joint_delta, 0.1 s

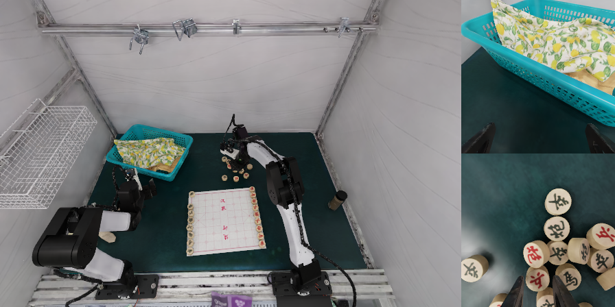R joints 20 137 113 -47 -11 -31, 497 -85 31, 23 29 -93, 80 -61 1, 29. L joints -1 89 21 43 -13 -7, 376 330 79, 88 21 -42, 24 -97 1, 93. Camera -127 -52 872, 64 -1 -77, -2 -100 0

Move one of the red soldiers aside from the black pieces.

R501505491511503500501
